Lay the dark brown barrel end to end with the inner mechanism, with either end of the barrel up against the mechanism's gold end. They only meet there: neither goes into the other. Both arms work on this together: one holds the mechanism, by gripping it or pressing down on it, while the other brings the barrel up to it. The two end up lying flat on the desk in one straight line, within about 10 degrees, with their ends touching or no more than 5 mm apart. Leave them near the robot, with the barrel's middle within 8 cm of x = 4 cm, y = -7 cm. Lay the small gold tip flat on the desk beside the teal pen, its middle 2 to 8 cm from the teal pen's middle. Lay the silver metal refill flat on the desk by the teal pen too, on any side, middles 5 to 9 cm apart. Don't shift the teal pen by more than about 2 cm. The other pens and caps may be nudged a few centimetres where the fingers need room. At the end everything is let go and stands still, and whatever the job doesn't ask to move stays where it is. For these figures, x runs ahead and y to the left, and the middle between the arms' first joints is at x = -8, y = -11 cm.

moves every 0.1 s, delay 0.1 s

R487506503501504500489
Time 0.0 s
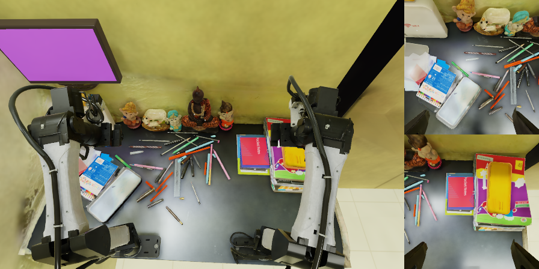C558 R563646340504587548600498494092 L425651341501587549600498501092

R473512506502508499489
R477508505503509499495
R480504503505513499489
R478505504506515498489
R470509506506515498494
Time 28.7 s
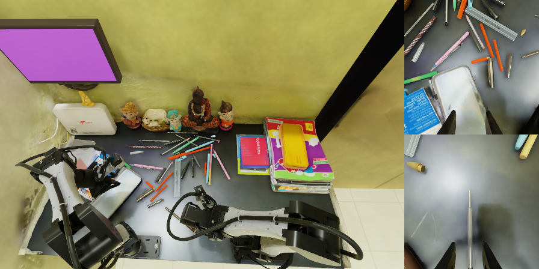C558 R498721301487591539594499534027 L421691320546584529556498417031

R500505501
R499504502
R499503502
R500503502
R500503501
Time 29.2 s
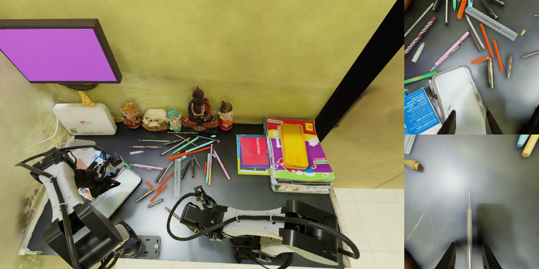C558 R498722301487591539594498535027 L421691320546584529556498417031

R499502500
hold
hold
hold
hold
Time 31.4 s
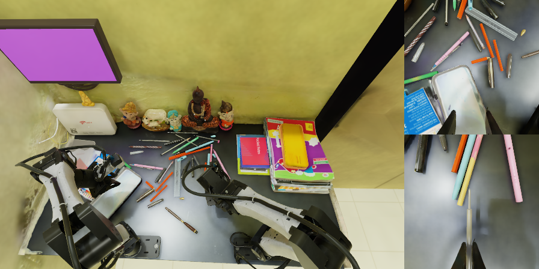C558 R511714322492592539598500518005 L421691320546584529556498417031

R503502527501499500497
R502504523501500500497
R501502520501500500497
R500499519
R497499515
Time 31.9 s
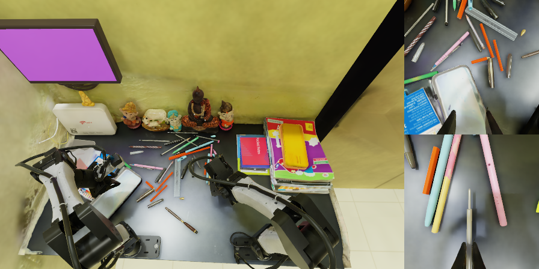C558 R515719330496592538599498515005 L421691320546584529556498417031

R494499511
R493500508
R495503505
R496505502
R498507500
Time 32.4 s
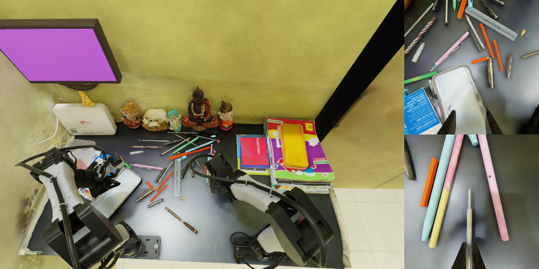C558 R514720333494591540599499516005 L421691320546584529556498417031

R500506498
R500504498
R499502499
hold
hold
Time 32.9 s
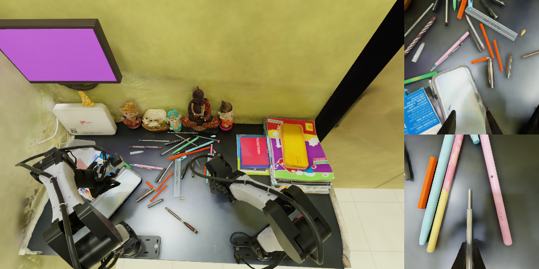C558 R514722333494591540599499516005 L421691320546584529556498417031

hold
hold
R500500499499500500519
R500500499499500500519
R500500500500501500512
hold
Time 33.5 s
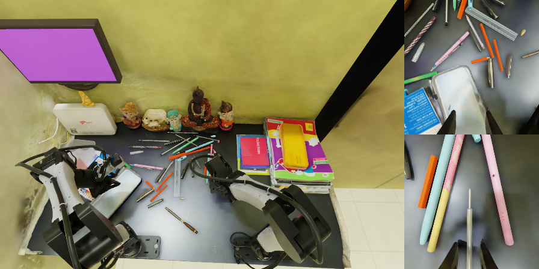C558 R514722333494592540599499516022 L421691320546584529556498417031

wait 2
R497487504504501502500
R495475508509500505500
R491468506508493505500
R488467502506485503500
R482474497503478501500
R475474498503474502500
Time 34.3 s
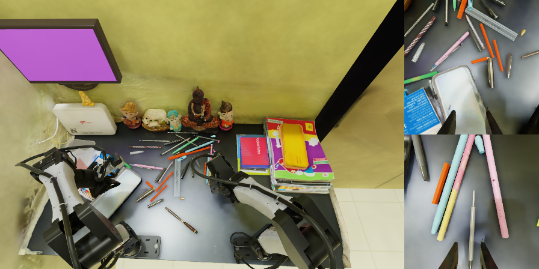C558 R513717332489590542597501523022 L421691320546584529556498417031

R470474498504473502500
R467476495504472502500
R466479494503471502506
R465480492503471502506
R465482492503470502505
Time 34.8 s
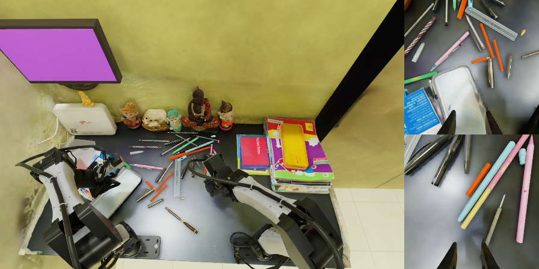C558 R506713329479591536586500551026 L421691320546584529556498417031

R465485491503470502500
R466488490502471501500
R466490488501471501500
R466491489501471501506
R466491489501471502506
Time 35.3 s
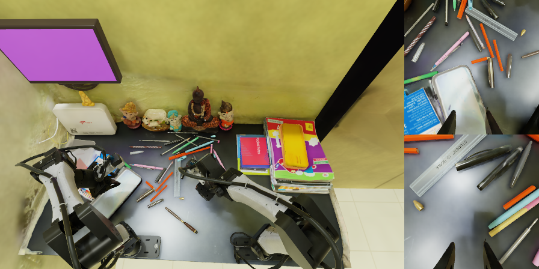C558 R496712324469591527565500576031 L421691320546584529556498417031

R467493488501470502506
R467494488501470502500
R474493491502478502500
R476493492502480502500
R477494493501481503500
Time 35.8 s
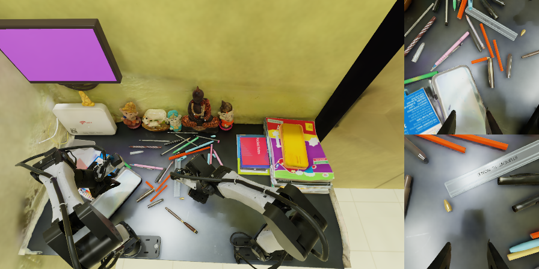C558 R488713319464592515539500592038 L421691320546584529556498417031

R477496493501481502500
R481495494501485503500
R483494496501487503500
R484495497501487503500
R483497497501487503500
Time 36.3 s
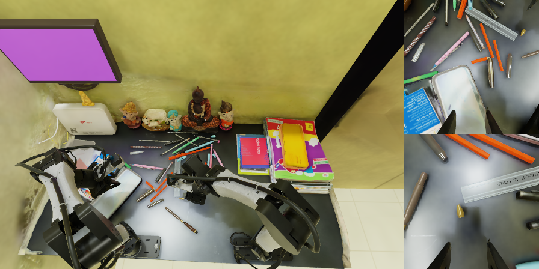C558 R484715317463592508524501597038 L421691320546584529556498417031

R484498496501487503500
R483497497501487503500
R483495499501488504500
R484493500502491504500
R486491500502493504500
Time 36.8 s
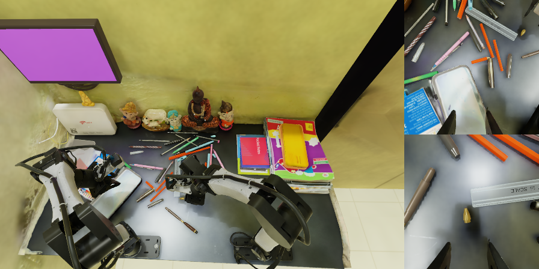C558 R483718316463593503513502599038 L421691320546584529556498417031

R487490501502495504500
R487490501501496504500
R487490501501497504500
R490493500501497503500
R495497499
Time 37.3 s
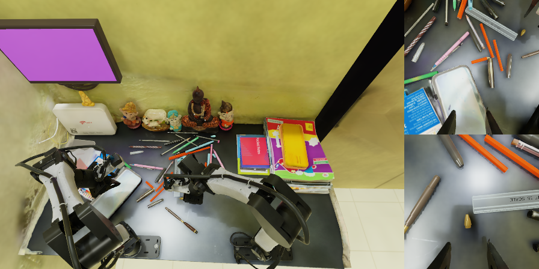C558 R480716316461592503509501600038 L421691320546584529556498417031

R498498500
R499499501
hold
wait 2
R495504500500498500500
R490508500500495500500
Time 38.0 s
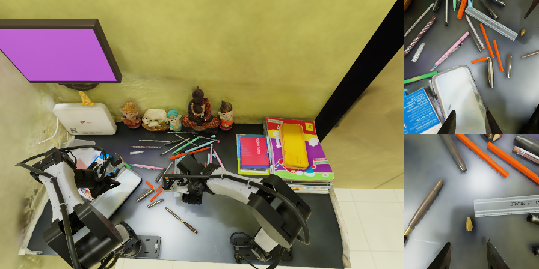C558 R479715316460592502507501600038 L421691320546584529556498417031

R488510500500494500500
R491507500500495501500
R495506500500497501500
R498506500
R499508500
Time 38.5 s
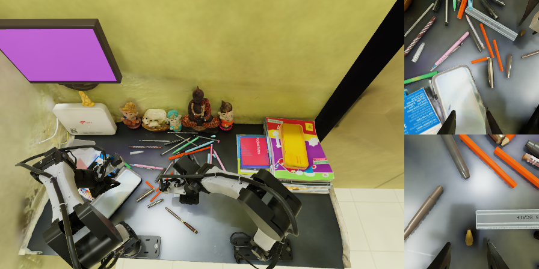C558 R476719316460592499502501600038 L421691320546584529556498417031

R501510499
R502512497
R504512496
R506511495
R507509494
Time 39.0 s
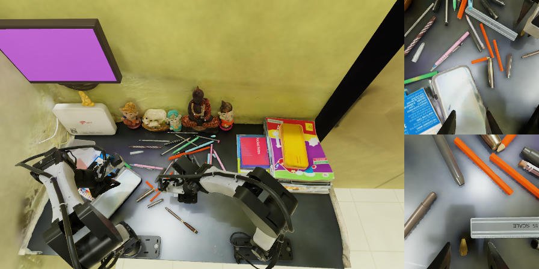C558 R474720317458591501501500600038 L421691320546584529556498417031

R507508493
R507508493
R507508493
R506507494
R504505496
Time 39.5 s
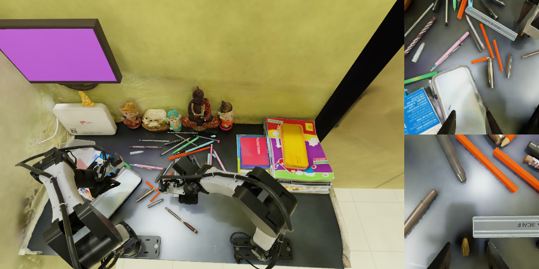C558 R475722316459591500501501600038 L421691320546584529556498417031

R502502498
R501501499
hold
hold
R500500500500500500462
R501500500500500500462
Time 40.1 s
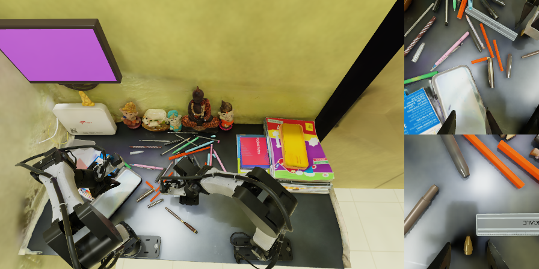C558 R476722316459591499501501600025 L421691320546584529556498417031

R500500500500500500488
R500500500500500500494
R500500500500500500494
R500500500500500500494
R497488503503500503494
R494476506506500506494
R508465515505502505494
R522457525504503503494
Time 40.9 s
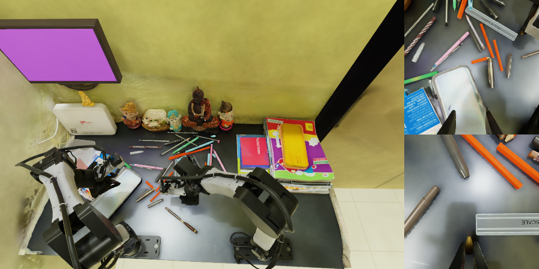C558 R476721316458591500501500600008 L421691320546584529556498417031

R530466533502503502494
R526473541504502503494
R524480538504501503494
R521491532504500502494
R518500527503499502494
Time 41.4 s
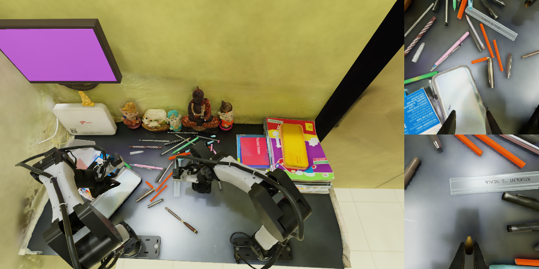C558 R489714325460592501507502600008 L421691320546584529556498417031

R515506522502499501494
R512506519
R509503518502500501494
R506500513
R502501511
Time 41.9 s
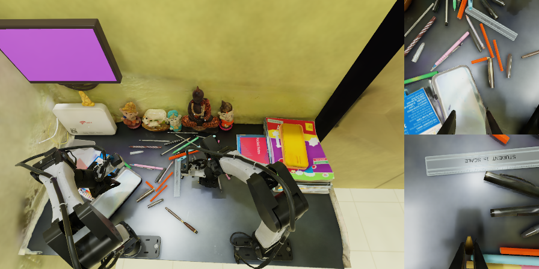C558 R494718331460592500507502600008 L421691320546584529556498417031

R500501510
R500503509
R501505507
R502507505
R504509503
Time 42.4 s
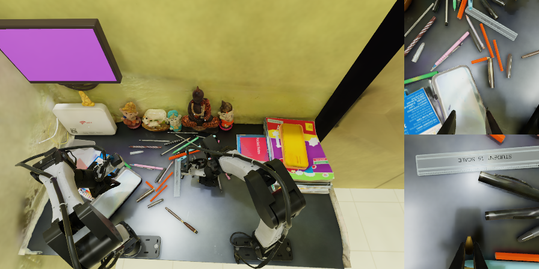C558 R494720333459591502506501600008 L421691320546584529556498417031

R504507502
R504503502
R504501502
R504500503
R504500503
R503500503
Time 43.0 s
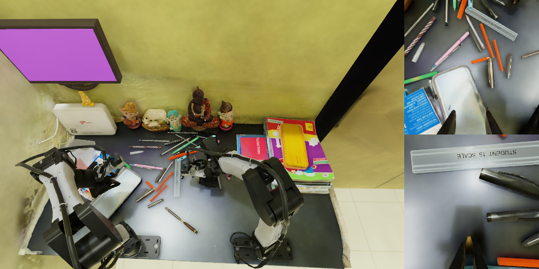C558 R494722333459591501506501600008 L421691320546584529556498417031

R502500502
hold
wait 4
R500500500500500500515
R500500500500500500514
R500500500500500500510
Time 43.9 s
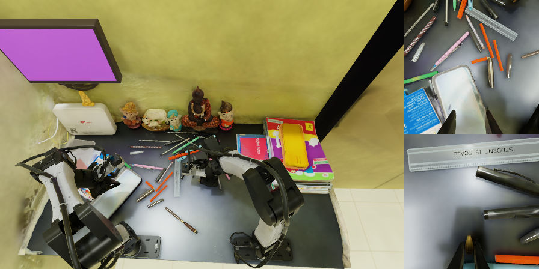C558 R494722333459591502507501600015 L421691320546584529556498417031

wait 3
R499487504504500502500
R497475508508500504500
R501460505508500504500
R506447502507500503500
R516446497505500502500
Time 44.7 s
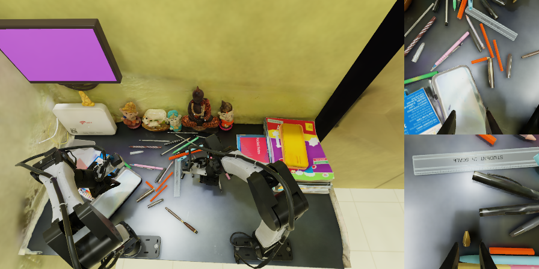C558 R495718334458590505507498600021 L421691320546584529556498417031

R520445500507499503500
R526449498507499503500
R529453496507498503500
R517465500507497503500
R505475505508497503500
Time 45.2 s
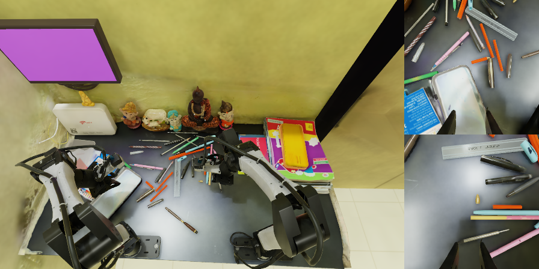C558 R507703329459591504510500599021 L421691320546584529556498417031

R497483505506497503500
R497485504505498502500
R498485505505499502500
R498486505504499502500
R498487504504500501500
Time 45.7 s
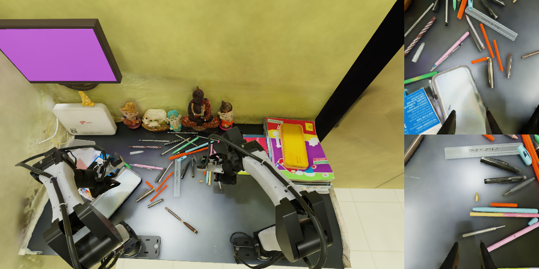C558 R508699329457590506507497600021 L421691320546584529556498417031

R499492503
R500496500
R500499500
hold
hold
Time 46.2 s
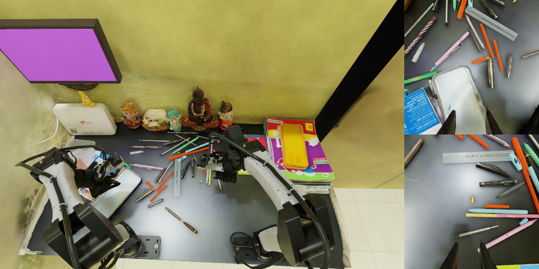C558 R508697330455589509507494600021 L421691320546584529556498417031

hold
hold
hold
hold
hold
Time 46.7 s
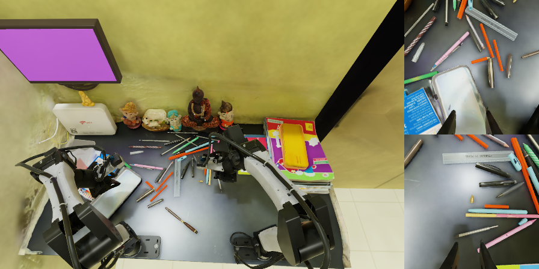C558 R508697330455589509507494600021 L421691320546584529556498417031

hold
hold
hold
hold
hold
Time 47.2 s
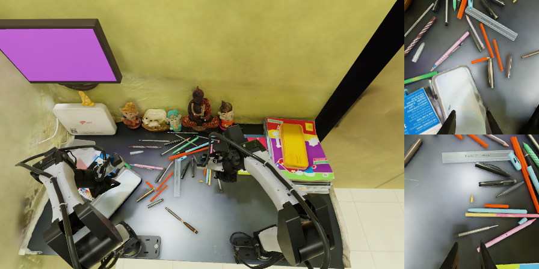C558 R508697330456589509507494600021 L421691320546584529556498417031

done
